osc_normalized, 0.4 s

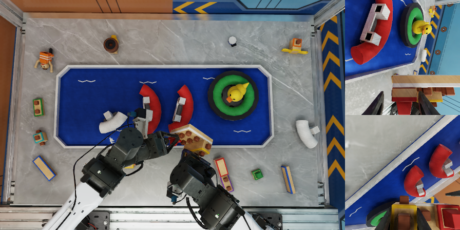R 247 -66 131, 48 18 -86, 48 77 43, 31. L 294 -8 154, 27 -76 -59, 18 -56 81, 49. Camera 301 -10 860, 10 -1 -100, 1 -100 1

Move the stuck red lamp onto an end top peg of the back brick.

[0.000, 0.000, 0.000, 0.000, 0.000, 0.000, 1.00, -0.013, 0.024, -0.003, -0.002, 0.007, 0.002, 0.04]
